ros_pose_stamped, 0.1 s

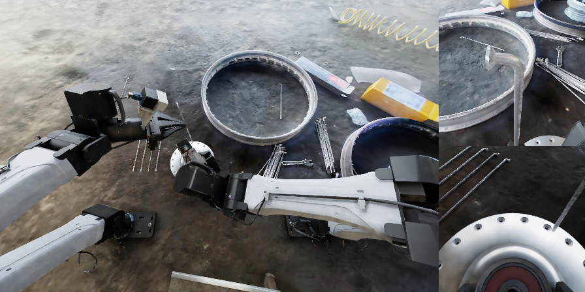R 189 90 84, 65 47 -60, 59 -81 1, 61. L 252 105 199, 30 -89 -34, -95 -32 1, 2. Camera 26 2 565, 41 0 -91, -1 -100 0
right_pose: {position: {x: 0.1889, y: 0.0904, z: 0.0841}, orientation: {x: -0.849, y: -0.276, z: -0.429, w: 0.135}}
right_gripper: {position: 0.0613}
left_pose: {position: {x: 0.2521, y: 0.1053, z: 0.1990}, orientation: {x: 0.666, y: -0.474, z: 0.465, w: 0.341}}
left_gripper: {position: 0.0022}

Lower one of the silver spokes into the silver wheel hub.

right_pose: {position: {x: 0.1908, y: 0.0868, z: 0.0753}, orientation: {x: -0.855, y: -0.275, z: -0.422, w: 0.126}}
right_gripper: {position: 0.0508}
left_pose: {position: {x: 0.2521, y: 0.1062, z: 0.1929}, orientation: {x: 0.667, y: -0.474, z: 0.462, w: 0.341}}
left_gripper: {position: 0.0000}
